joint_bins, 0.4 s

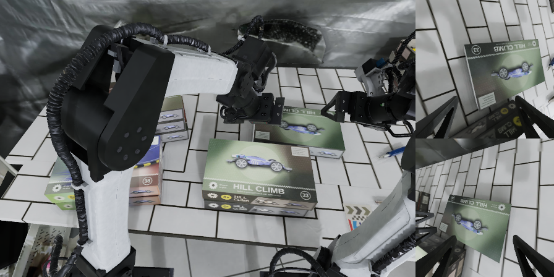R joints -31 97 66 -36 -36 -24, 372 -298 107, 57 34 -74, 12 -93 -34, 94. L joints -34 110 79 -26 10 -21, 377 -105 79, 33 -44 -84, -34 -88 33, 94. Camera -90 7 558, 64 3 -77, 4 -100 -1

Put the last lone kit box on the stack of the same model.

128 128 128 128 129 129 255 128 129 129 126 129 129 255
